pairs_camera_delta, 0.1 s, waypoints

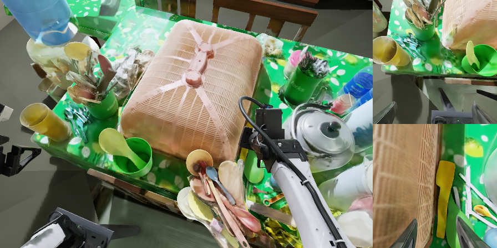R 224 46 688, 9 -8 99, 96 25 -7, 48. L -406 53 483, 20 -9 98, 94 30 -16, 92. Camera 768, 0 -46 -89

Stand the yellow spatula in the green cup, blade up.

R: position x=+16 y=-6 z=+23 rotation rx=-2.5 ry=-2.6 rz=+4.1 grip=-1 | L: position x=+0 y=+0 z=+0 rotation rx=-0.3 ry=+0.1 rz=-0.1 grip=+1
